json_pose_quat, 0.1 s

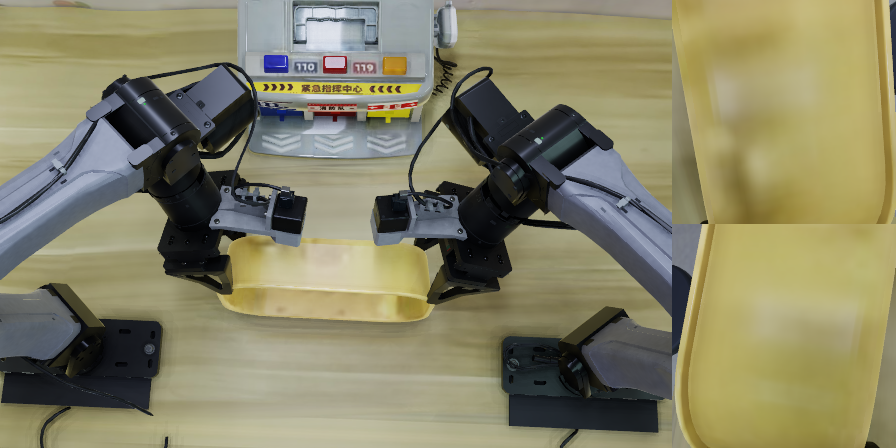R 90 -106 145, -39 46 -80, 92 17 -35, 66. L 90 113 151, -39 -31 -87, -92 12 37, 66. Camera -87 -10 1053, 24 1 -97, 4 -100 0
{"right": {"position": [0.090, -0.106, 0.145], "rotation": [0.314, -0.644, -0.696, -0.040], "gripper": 0.066}, "left": {"position": [0.090, 0.113, 0.151], "rotation": [0.257, 0.662, -0.703, -0.022], "gripper": 0.066}}

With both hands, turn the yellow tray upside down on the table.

{"right": {"position": [0.097, -0.103, 0.162], "rotation": [0.222, -0.648, -0.719, -0.118], "gripper": 0.025}, "left": {"position": [0.095, 0.117, 0.167], "rotation": [0.164, 0.683, -0.709, 0.061], "gripper": 0.025}}
